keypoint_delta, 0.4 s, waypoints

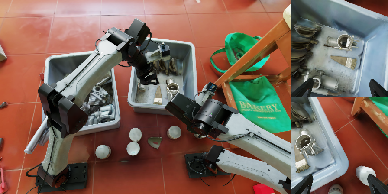R 225 548 182, 32 80 51, 86 -2 -51, 93. L 61 540 329, 60 80 -2, 17 -15 -97, 94. Camera 719, 4 92 38, 100 -5 0

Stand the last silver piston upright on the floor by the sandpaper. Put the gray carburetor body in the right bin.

R500501502495497504504498501 L495468497515492505518483516
